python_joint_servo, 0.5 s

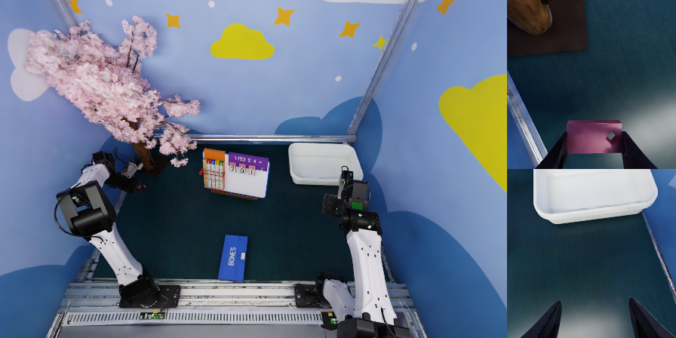R joints -10 54 54 -49 1 1, 264 -356 212, 65 -13 -75, -20 -98 0, 63. L joints 28 121 94 -48 20 50, 434 477 64, 38 -18 -91, -41 -91 0, 49. Camera -135 -51 894, 63 -1 -78, 0 -100 1
right.servo_j([-0.170, 0.943, 0.948, -0.857, 0.019, 0.011])
right.gripper.move(0.063)
left.servo_j([0.494, 2.112, 1.640, -0.829, 0.345, 0.871])
left.gripper.move(0.049)

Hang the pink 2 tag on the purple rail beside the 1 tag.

right.servo_j([-0.121, 0.923, 0.917, -0.813, -0.014, 0.027])
right.gripper.move(0.064)
left.servo_j([0.498, 2.084, 1.604, -0.851, 0.367, 0.811])
left.gripper.move(0.008)
